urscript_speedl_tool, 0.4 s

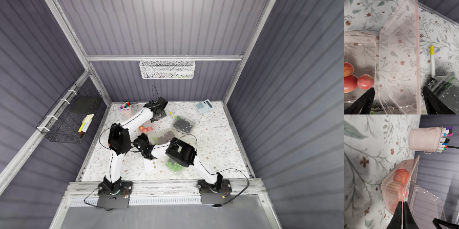R -226 829 476, -29 34 90, -12 -94 32, 4. L -111 746 587, -6 86 51, 91 -16 39, 77. Camera 889, 0 78 63, 100 0 0

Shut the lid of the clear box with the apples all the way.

speedl(in_tool([0.001, 0.000, 0.000, 0.00, 0.01, 0.00]), a=5) # right
rq_move(255) # right
speedl(in_tool([0.016, -0.090, -0.035, 0.01, -0.01, 0.01]), a=5) # left
rq_move(43) # left
